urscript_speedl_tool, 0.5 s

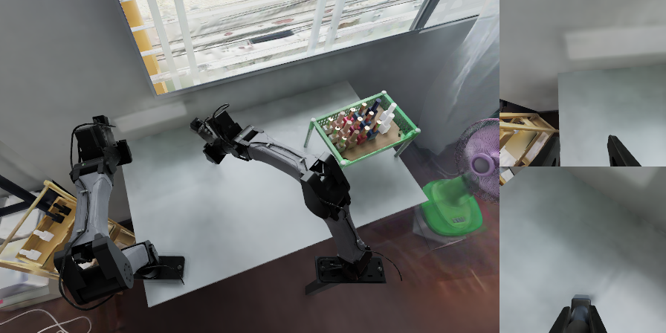R -144 832 514, -56 75 35, 52 -1 85, 17. L -415 771 476, -17 70 69, 97 -1 25, 44. Camera 962, -1 88 47, 100 1 0

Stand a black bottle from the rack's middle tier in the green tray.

speedl(in_tool([0.003, 0.008, -0.011, 0.00, 0.00, 0.00]), a=5) # right
rq_move(247) # right
speedl(in_tool([0.000, 0.000, 0.000, 0.00, 0.00, 0.00]), a=5) # left
rq_move(134) # left
